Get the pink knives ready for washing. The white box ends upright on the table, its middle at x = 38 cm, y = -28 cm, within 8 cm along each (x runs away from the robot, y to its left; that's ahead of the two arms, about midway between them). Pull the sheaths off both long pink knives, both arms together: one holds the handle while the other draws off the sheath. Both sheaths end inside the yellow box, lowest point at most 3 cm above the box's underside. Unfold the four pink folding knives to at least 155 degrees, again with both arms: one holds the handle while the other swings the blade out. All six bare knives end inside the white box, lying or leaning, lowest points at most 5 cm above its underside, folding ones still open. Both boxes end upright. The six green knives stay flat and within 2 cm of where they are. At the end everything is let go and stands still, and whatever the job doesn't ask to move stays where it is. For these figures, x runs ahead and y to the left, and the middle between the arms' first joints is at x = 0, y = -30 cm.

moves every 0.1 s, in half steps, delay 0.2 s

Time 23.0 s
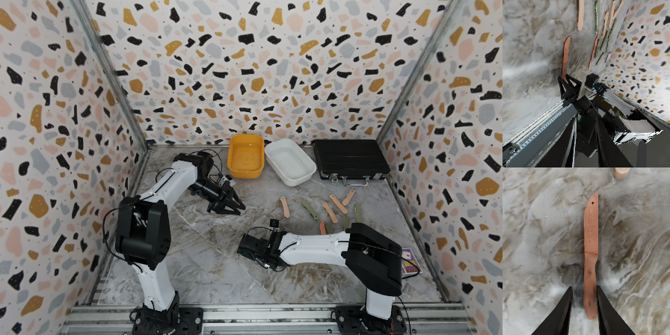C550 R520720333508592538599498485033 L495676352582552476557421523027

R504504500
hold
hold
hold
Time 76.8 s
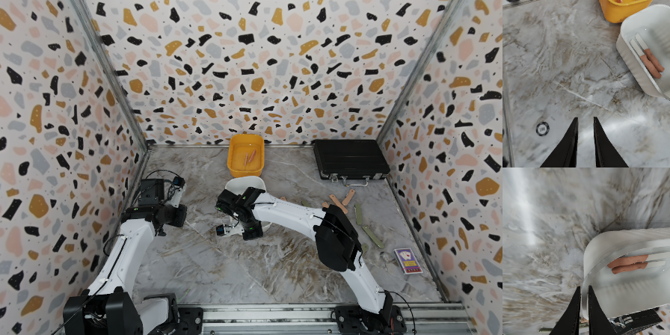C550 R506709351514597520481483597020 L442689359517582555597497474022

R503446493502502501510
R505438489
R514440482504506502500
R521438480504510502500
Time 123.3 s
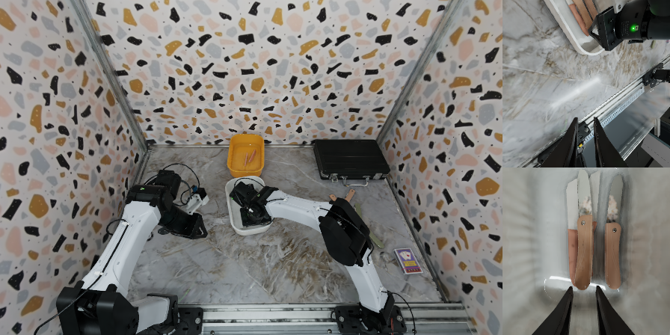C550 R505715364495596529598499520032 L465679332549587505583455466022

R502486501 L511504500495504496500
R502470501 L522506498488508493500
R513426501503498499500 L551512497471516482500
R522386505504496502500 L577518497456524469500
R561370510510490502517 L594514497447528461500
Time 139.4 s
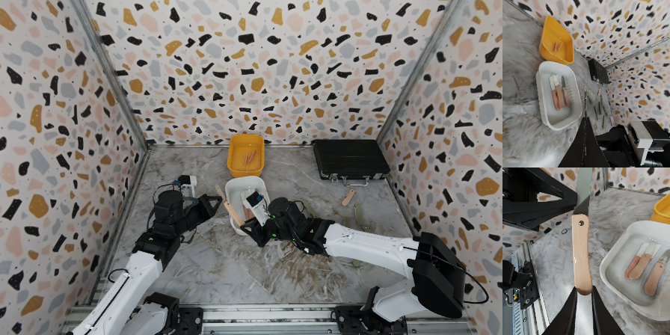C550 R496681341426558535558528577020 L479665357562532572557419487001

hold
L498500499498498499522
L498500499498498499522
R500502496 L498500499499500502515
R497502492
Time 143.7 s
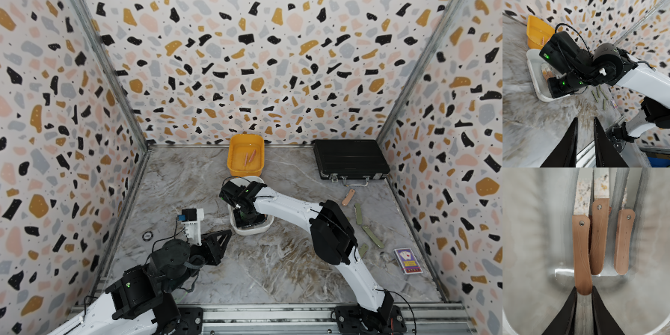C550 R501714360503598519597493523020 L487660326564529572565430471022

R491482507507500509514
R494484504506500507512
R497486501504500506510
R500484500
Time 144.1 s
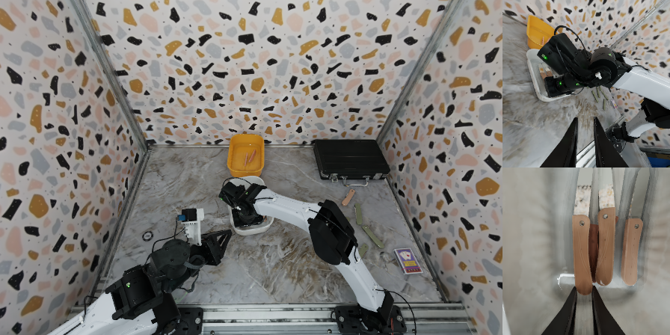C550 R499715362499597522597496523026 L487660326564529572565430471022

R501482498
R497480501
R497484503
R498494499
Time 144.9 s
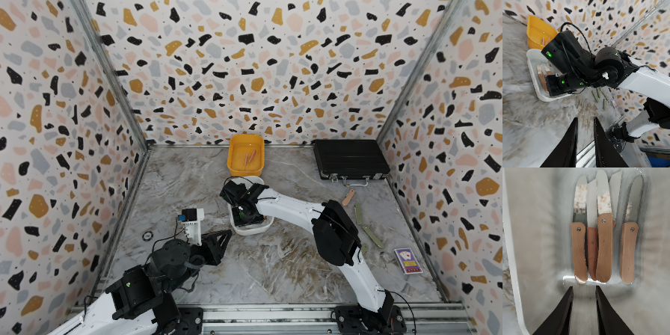C550 R498712362496597524597498522031 L487660326564529572565430471022

R501504498
R501504498
R501504498
R501504498
R501504498
R501504498
R501504498
R501504498
R501504498
R501504498
R501504498
R501504498
R501504498
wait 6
R502488501502500501500
R502470501503500503500
R516430504511502511500 L509504510
R529390508517504516500 L520508521498500499500
R572372519525512519518 L546520551
R603370533529520518518 L566526577
R637408541530526512509 L581526593
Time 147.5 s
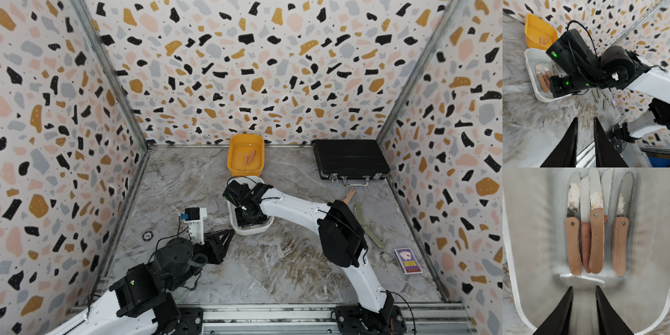C550 R502708360495597525598499522035 L489661328563530571566430471022

R645442546527530507500 L588514596506502490500
R648468545524532504500 L570490576512504486500
R643472547524532504500 L552470558516502483500
R643474547524534505500 L529446534518502482500
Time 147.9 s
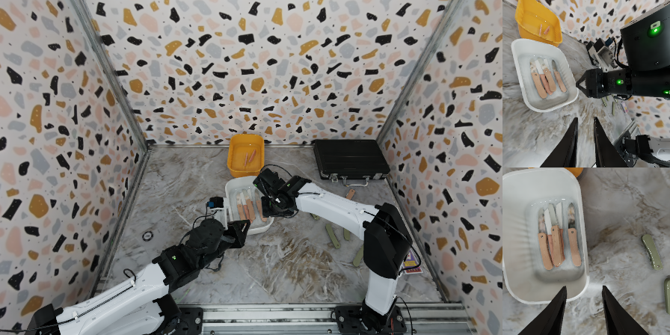C550 R525696364496594534600502507049 L501674342560540569571434476022

R643476547524534505500 L515446521515500484500
R643486547520536504500 L505454515511498489500
R643496546519538501500 L501462513508498490500
R642508545515538500500 L499466513506498491500
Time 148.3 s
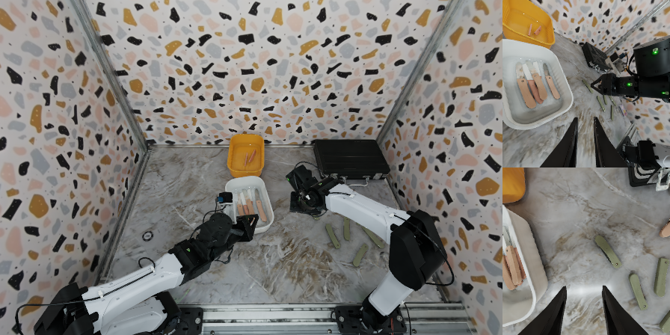C550 R551697368503593538599503485049 L506674346563535569568432473022

R642514543514538497500 L500470511505498493500
R642516545512538496500 L499474508504498495500
R643518547513538495500 L501484503
R628534552507534494500 L499494502
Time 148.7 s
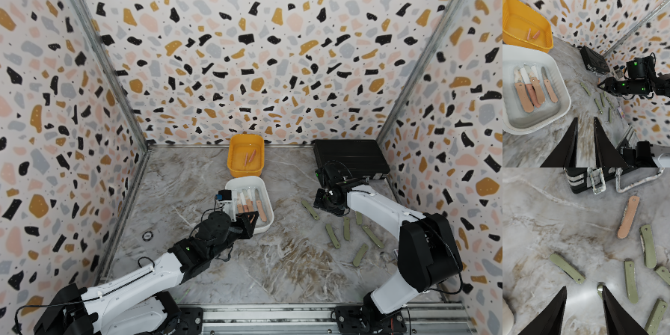C550 R575702372513592536592502462049 L506671347564532570566431472022

R615554558499530491500
R571556555494516493500
R537534558498506495500
R511500552506498496500
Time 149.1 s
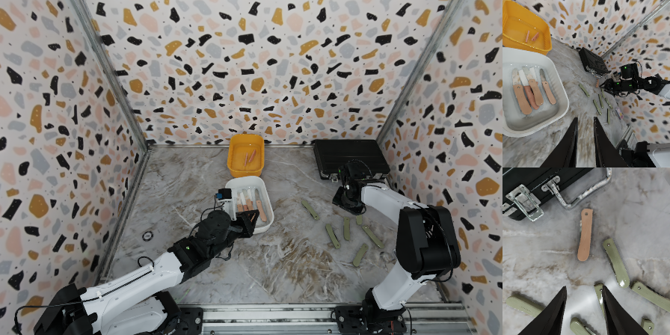C550 R596711376521593529582499442049 L506669347564531571566430471022

R504484543510498496500
R505482530510498496500
R505484526509498495500
R505484526509498495500
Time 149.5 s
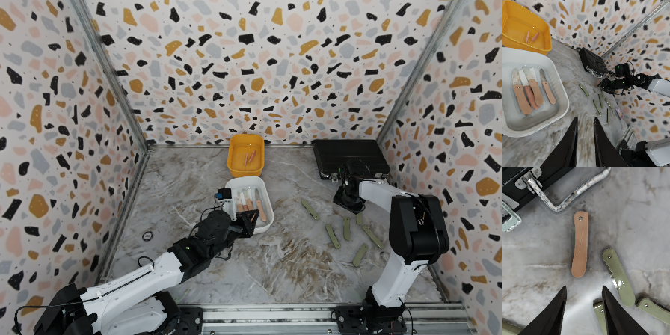C550 R599715380522594526581497441049 L506669347564531571566430471022

R505484526509498495500
R505486524508498497500
R505492515505498498500
R501498507
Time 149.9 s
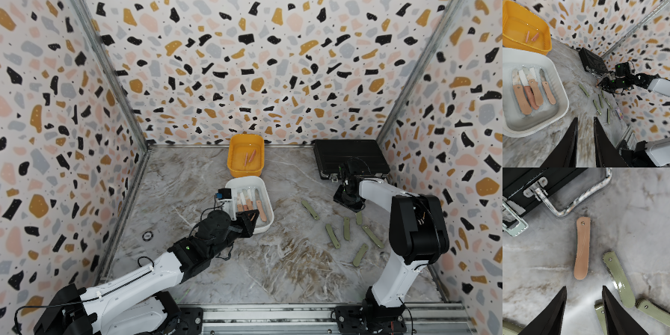C550 R599714382523593528581498441049 L506669347564531571566430471022

hold
hold
hold
hold
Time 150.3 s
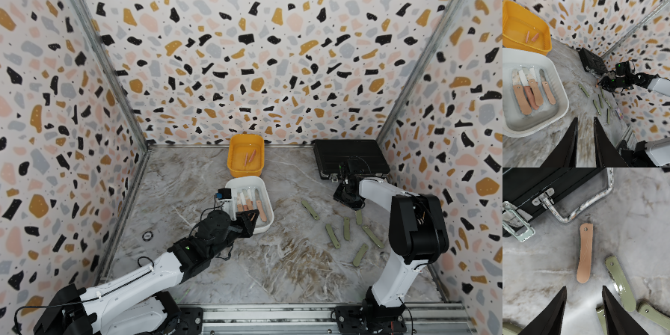C550 R599714383523593529582498442049 L506669347564531571566430471022

hold
R500516504500500500488
R503534510500500500488
R501546507500500500493
R501548503
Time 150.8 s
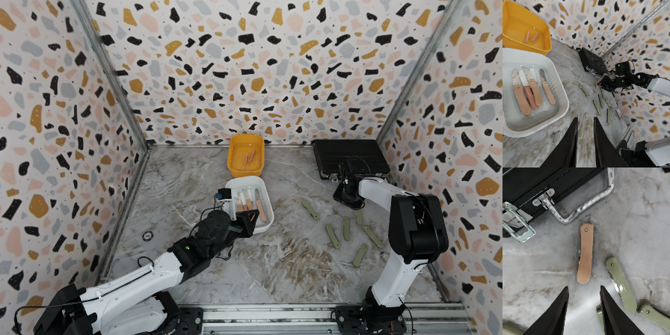C550 R599714384523593530582498442040 L506669347564531571566430471022

R499534497
R501522492
R500516489
R501514487
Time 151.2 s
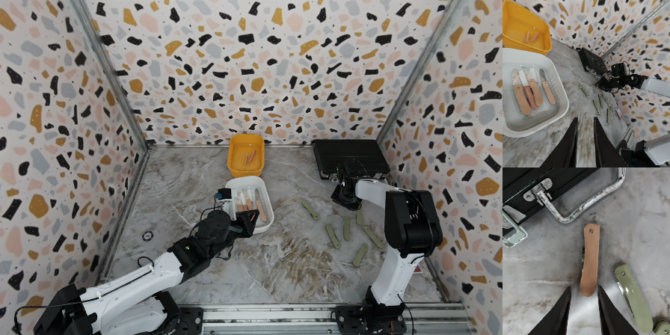C550 R599719386523592531582499442037 L506669347564531571566430471022

R500516483
R500516483
R500514485
R499506491
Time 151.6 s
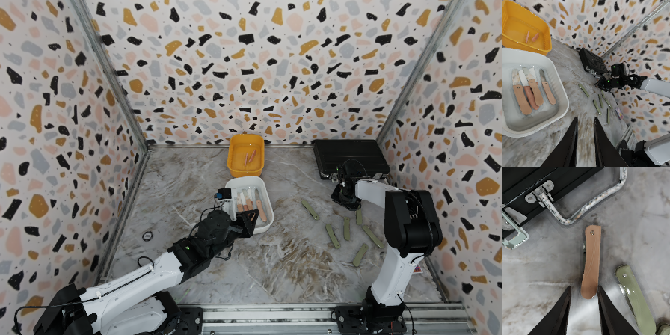C550 R599720386523592531582499442037 L506669347564531571566430471022

R500502496
hold
hold
hold
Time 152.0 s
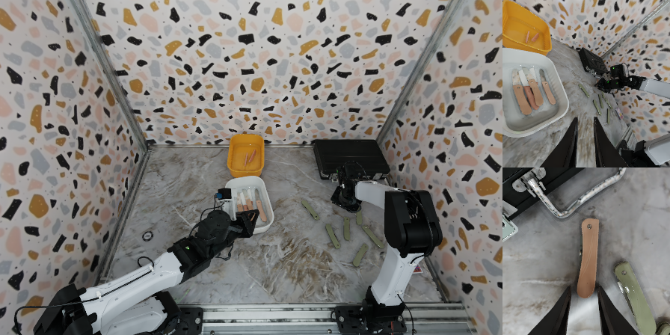C550 R599721385523593530582498442037 L506669347564531571566430471022

R501500498500500500463
R501500498500500500463
R500500500500500500480
R500500500500500500480
R500500500500500500480
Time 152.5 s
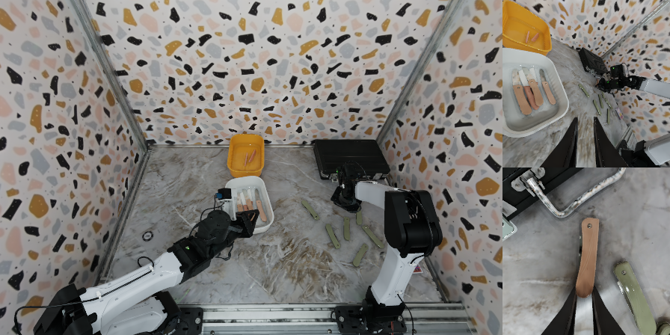C550 R599721385523593530582498442021 L506669347564531571566430471022

R498482499
R498462499
R479420489500492504490
R457376483503484508490
R413360471513464521490
R371366461520448530490
R340404441524434538490
R329442426524426542490
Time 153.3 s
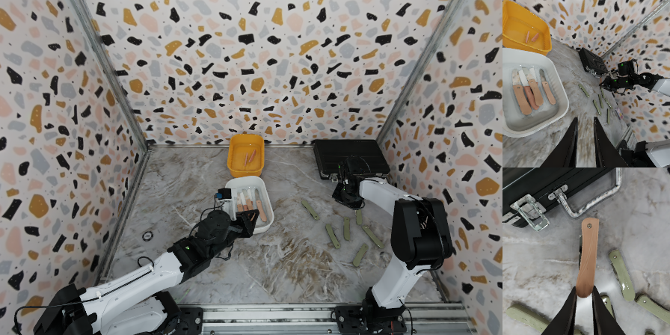C550 R593707381517593534586502450021 L506669347564531571566430471022

R329458428529420544490
R327448442541418549490
R326432455554418548490
R324422461564416545490
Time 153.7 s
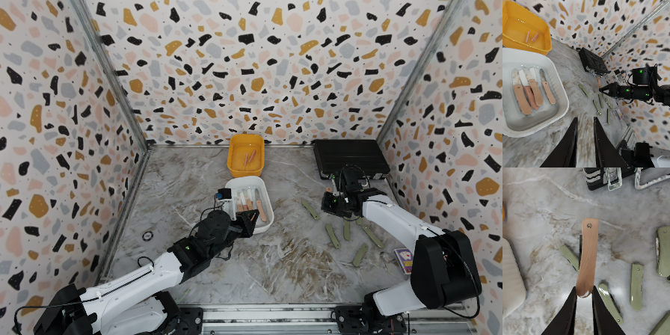C550 R570700367487590542596522483021 L506669347564531571566430471022

R324416461571418542490
R324410461578420541490
R328404460583428536490 L506506511
R330396461587434535490 L514512525
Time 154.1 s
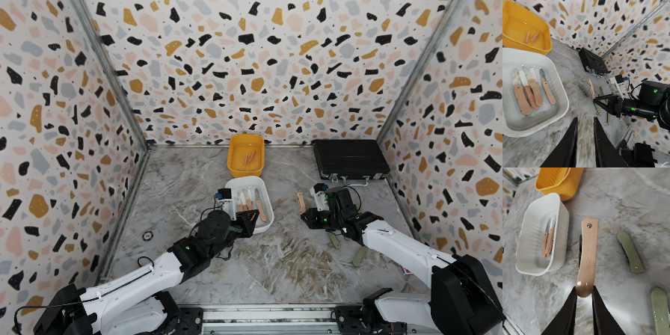C550 R547697356453574548588538528021 L506669347564531571566430471022

R363396475575450533490 L520516536
R397404488561466529490 L525518540
R440422504543484522490 L521504528504502495500
R467442506530492517490 L516492515507504494500
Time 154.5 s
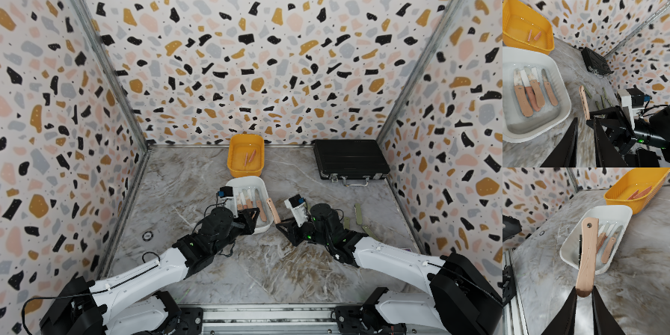C550 R524692348429552547568533566021 L507672351562533571567431474022

R481454505519494512490 L510486506509504495500
R485466505513496510490 L507488505506502496500
R486468503511496509490 L507492505
R486470503511496509490 L506496502
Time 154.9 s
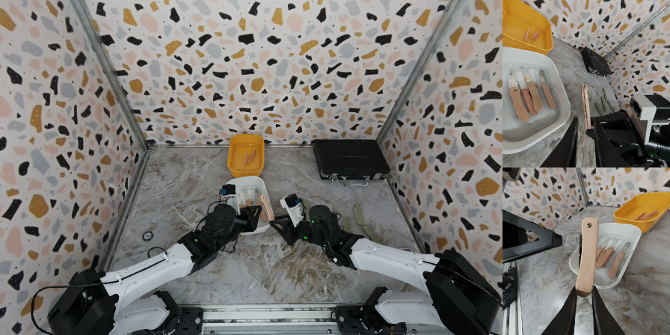C550 R520688348425544549564528572021 L509673353563532571566430473022

R488474502508496507490 L506496502
R492482499506498507490 L504500502
R494488500
R496492498
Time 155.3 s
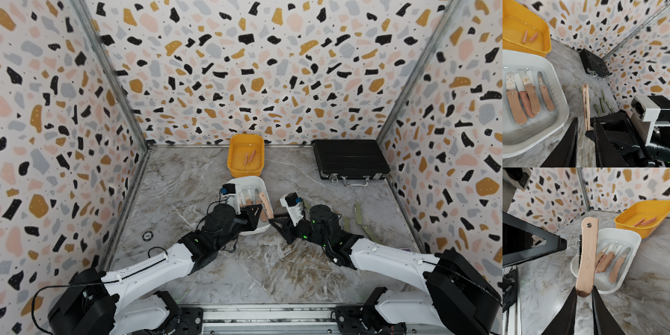C550 R519685349424540551563527573021 L509672354563530571565430472022

hold
hold
hold
L505504504
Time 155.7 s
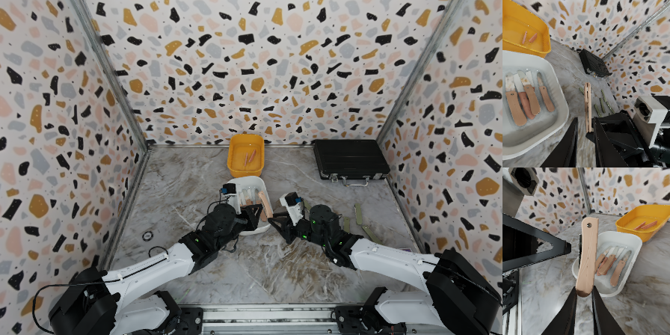C550 R518684349423538551562527574021 L509672354563530571565430471022

L511504511497502501500
L516504515
L517498518498504499500
L508494512
L503494508
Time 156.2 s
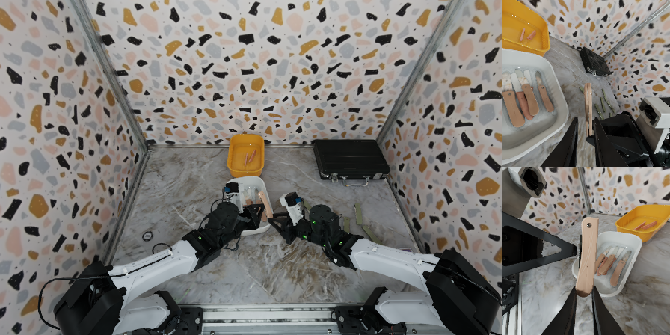C550 R518684349423538551562527574021 L511673355564532570566430472022

L501494503
L499496502
L498496504
L498496504
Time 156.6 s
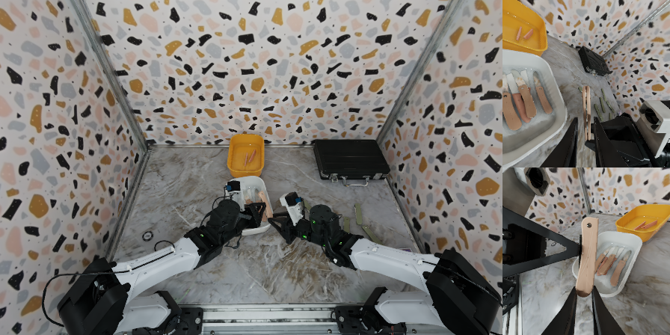C550 R518684349423538551562527574021 L512673356565532569565430471022

L498496504
hold
hold
hold
hold
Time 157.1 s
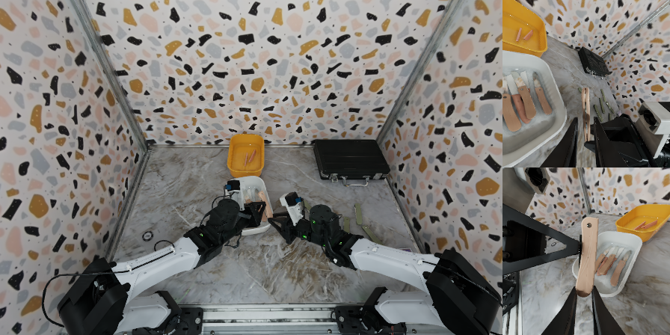C550 R518684349423538551562527574021 L512673357565531569565430471022

L500502500500500500485
L500502500500500500485
L503504503500500500494
L505504504
L505504504
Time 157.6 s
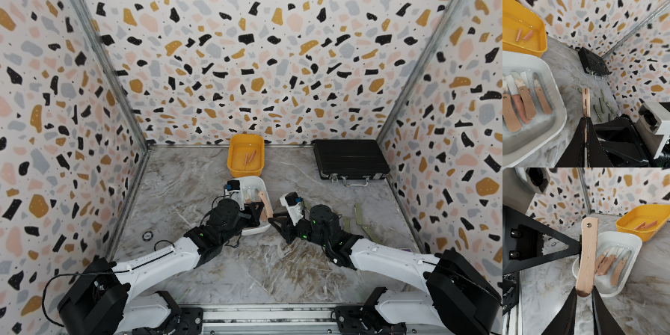C550 R518684349423538551562527574021 L512673357565531569565430471005

hold
L502498501500500500495
L500498500500500500495
hold
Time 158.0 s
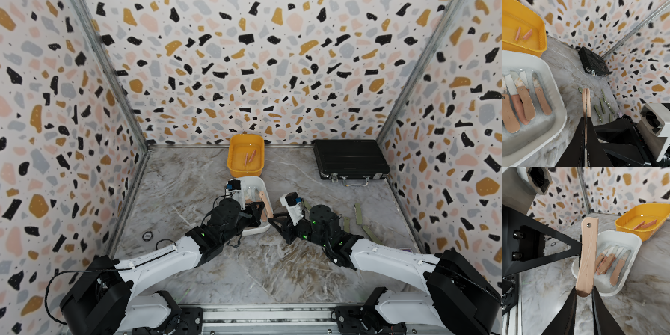C550 R519684349423538551562527573021 L513673357565532569565430471003

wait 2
R501502498503494497490 L497502497497502501500
R501504498508490497490 L495502491493504501500
R506510496518480492490 L489502478487512505500
R507514492528472490490 L485504468481518510500
R506516490543458485490 L479504450475528514500
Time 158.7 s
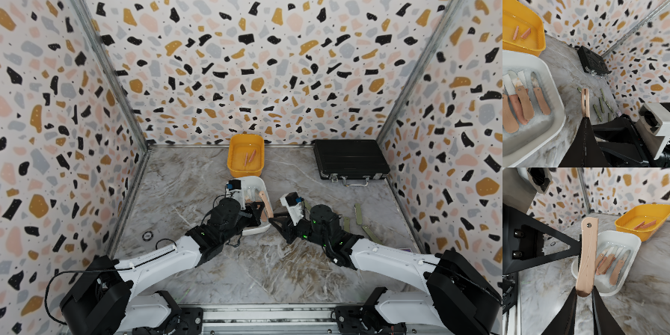C550 R519684349423538551562526574021 L513673357566532568564429471001

R506520490552450483490 L473508439471536518500
R505522489559442477490 L470514431465542522500
R505524487564438474490 L468518424460546523500
R502524484565436473490 L468524420460550525500
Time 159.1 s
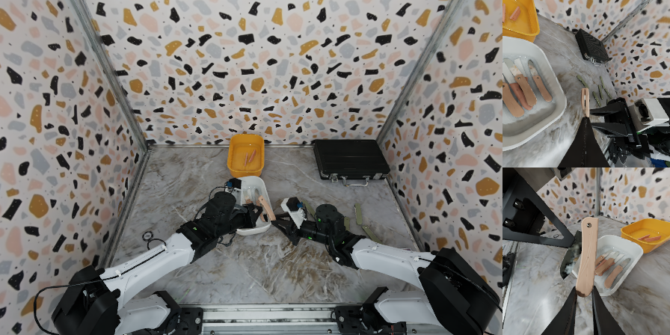C550 R521686349417535544549506587021 L511673351572544554565430470001

R499524482568434471490 L467530415457550526500
R492520482567434469490 L467532417457550526500
R489518478566434466490 L467536415457550526500
R485518474566434464490 L466544413456550528500
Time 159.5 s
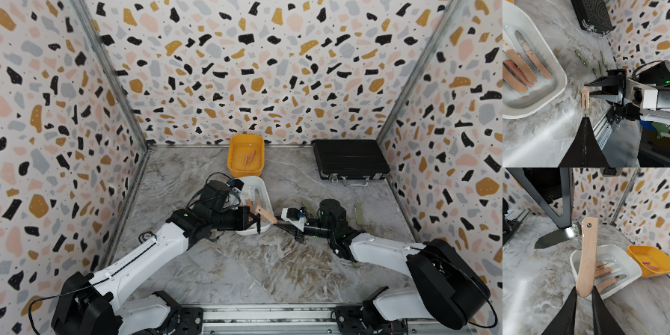C550 R523689349411534531523472593021 L507674342576559527565432467001

R481520468564432464490 L466550408454552529500
R475518462563430463490 L466554408453552531500
R471514456563430463490 L466552408454552529500
R466510451555436466490 L468548414456546528500
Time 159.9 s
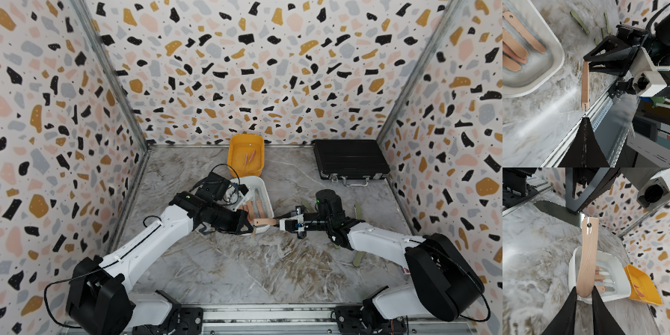C550 R522690350411542520491442581021 L503677334571571498565434464001

R467508450547442469490 L470542421462542525500
R472506458532454479490 L475532440473532519500
R478504465521464485490 L479524455479522515500
R485502472509474493490 L485516468487514512500
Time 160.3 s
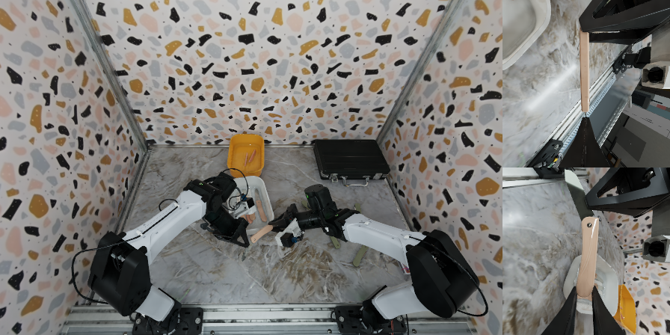C550 R519691346416553511460426555021 L499683324559575470564434462001

R489500478502482496490 L488510476490508509500
R492500482496486498490 L490506481493506508500
R492500482496486500490 L490506483495504507500
R492500482494486500490 L492506484495504507500
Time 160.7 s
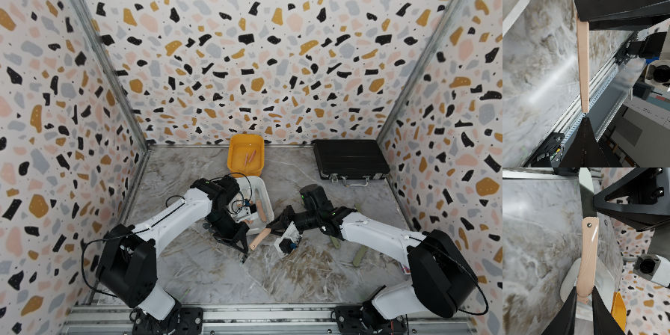C550 R518691345418557509452424545021 L498685322555575463564434461001

R492502482493488501490 L492506484493504506500
R495504481491490501490 L491506485495504507500
R497504481490492503490 L492506488496502505500
R497502486491494501490 L493504491
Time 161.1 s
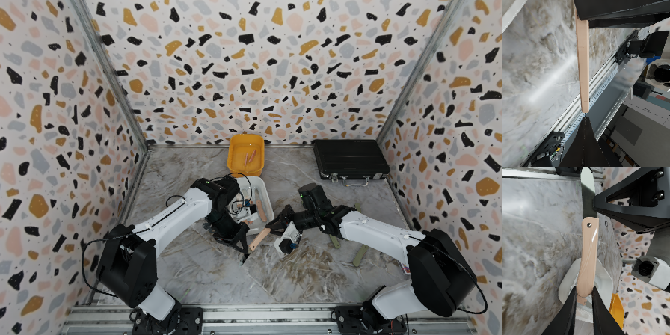C550 R517691345418557508451424542021 L498685321554575462564434461001

R500502489493496501490 L493504495
R500500494 L494504498
R500500496 L496504498
L498504499
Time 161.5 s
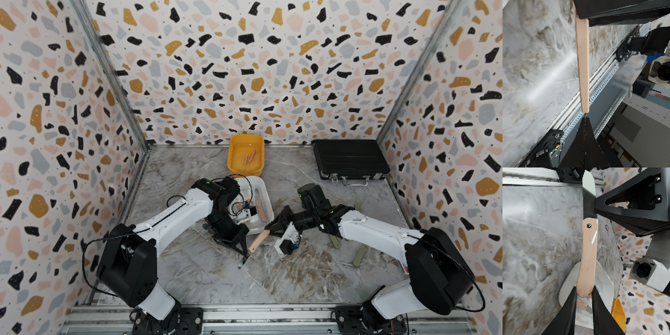C550 R516691343418557504450424542021 L498685320553575460564434461001

L497504501
L497504501
L497502501
L498502504
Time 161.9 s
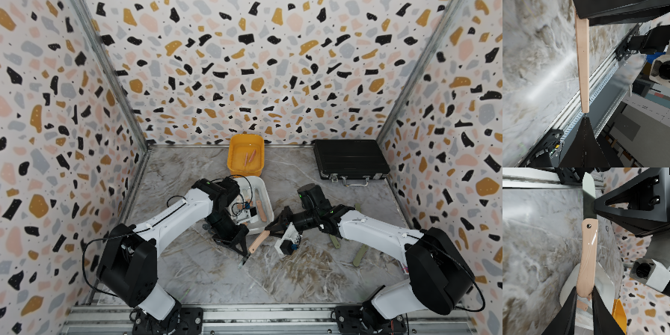C550 R516691343418557503450425542021 L497685319553575459564434461001

L498502504
L497502503
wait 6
L497502501501500503526
L497502501499500502526
L502500501498500499517
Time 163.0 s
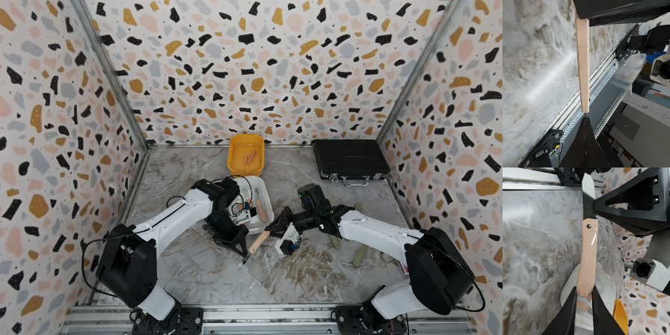C550 R516691342418557503450425543021 L497685319552575460564434461005

R501502507 L508492497496500494500
R501502507 L508492497496500494500
R501502507 L508492497496500494500
R501502507 L498478504496500494500
R502502505 L489466511496500494500
R502502505 L480456518498500495500
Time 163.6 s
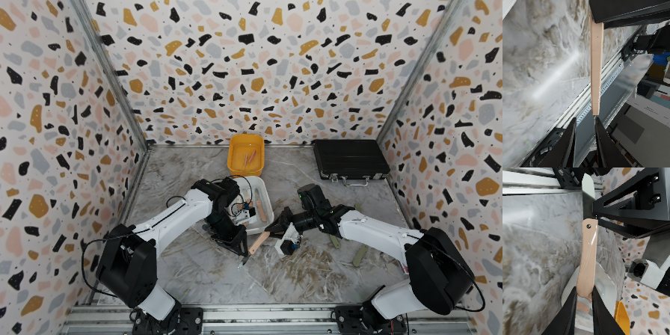C550 R516691342417556501450425544021 L496686320550578461566437460026

R502504505 L473456519499500497500
R501506509496510494490 L440472536516494509500
R497506512487516490490 L409486558534486518500
R492508520470534483490 L387506577556476527500
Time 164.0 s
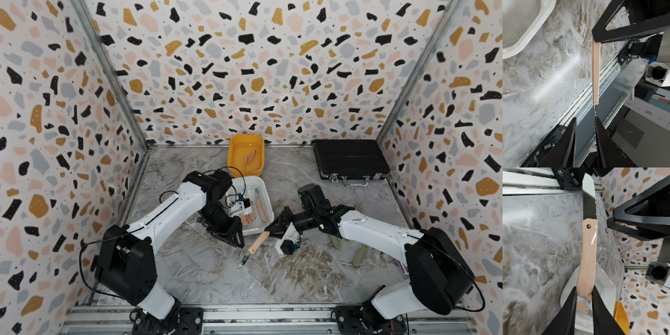C550 R516690342417556501450425544021 L492681326553578466567437461026

R487508531455548477490 L381514585573474532500
R483508543444564473490 L381524590581470535500
R485510548437576470490 L384528604584468537500
R487514547436584467490 L385528617585462535500
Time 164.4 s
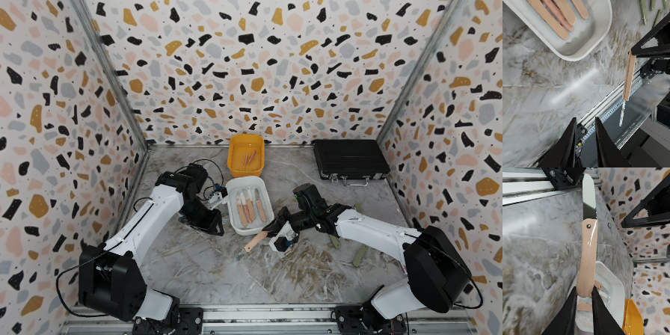C550 R514691342421561502452435559021 L475683336545589494580457459026

R490516546436590467490 L389522625584460532500
R492518546438596466490 L411508613572466525500
R496518548442600468490 L433492600560474518500
R497518549448604468490 L467478575544486509500
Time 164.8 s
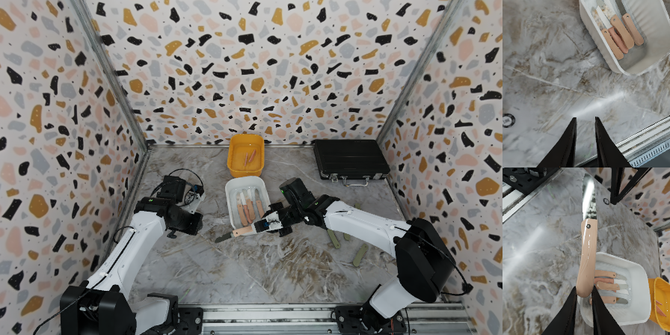C550 R510692346432573508471463588021 L456691348526591534593486467026

R497518549452606470490 L485474552531494504500
R497516549457608472490 L499474534522500500500
R500516548461610473490 L502480522515500500500
R502514548467612474490 L505484515511502500500
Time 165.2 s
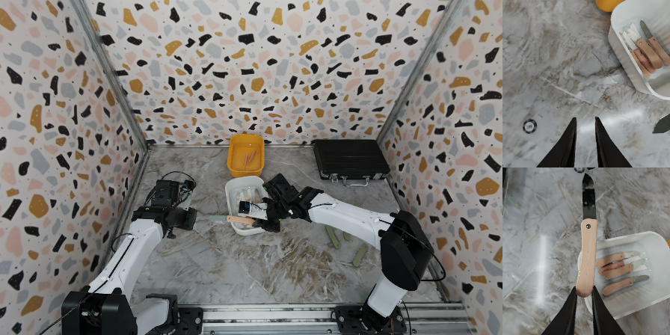C550 R505693351448584514509489599021 L449692356516585550597496474026

R505514547471614475490 L505486513509502499500
R505512547479614478490 L505488509507502499500
R505512545482616480490 L506492507
R508510544489612480490 L505494504
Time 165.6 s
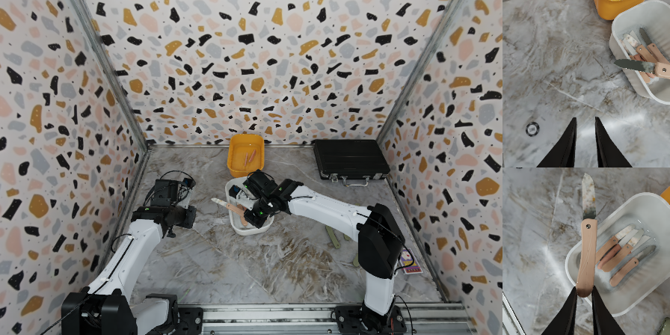C550 R501694356466592519555503584021 L449690358516583553597497475026

R509510542492610482490 L504498502
R518510535496592483490
R524508527500574485490 L504500500
R531504519503550486490 L504500500
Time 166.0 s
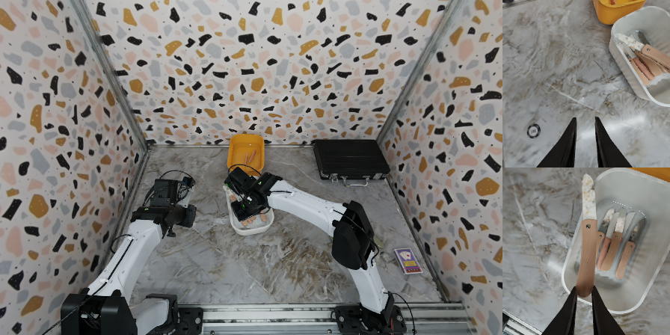C550 R495696361482595523588505548021 L449690359516582555597498475026

R528500516505532487490
R524498516506518490490
R517498518508512490490
R514498519510508491490
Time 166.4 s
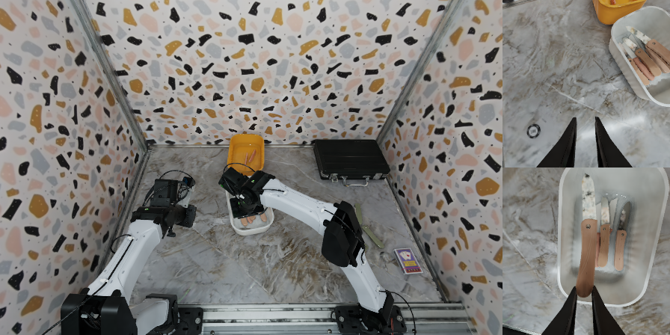C550 R496696361490597523596503527021 L449690359516582555597498475026

R514498519510506491490
R510500517509504493490
R508500512507504494490
R505500509
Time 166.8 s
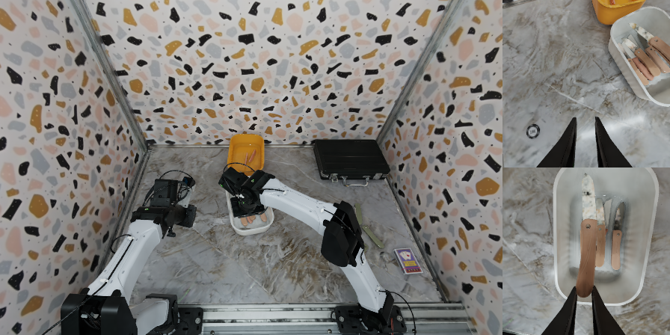C550 R498696362493596525597501524021 L449690359517582555597497474026

R502500505
hold
hold
hold
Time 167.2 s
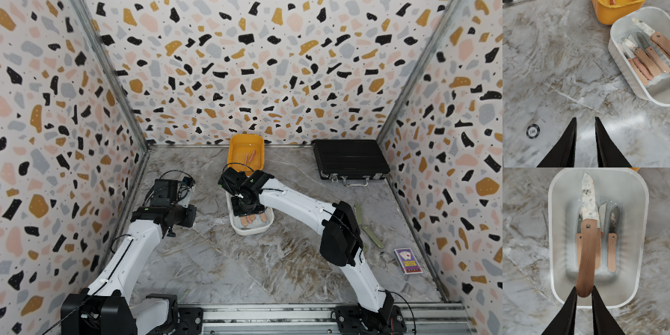C550 R498696364496596528597498522021 L449690359517582555597497474026

hold
R497516497498498504490
R495532496497496507490
R495570496496496509490
R493588495495496511490
R487566501500496515490
R477536508504496517490
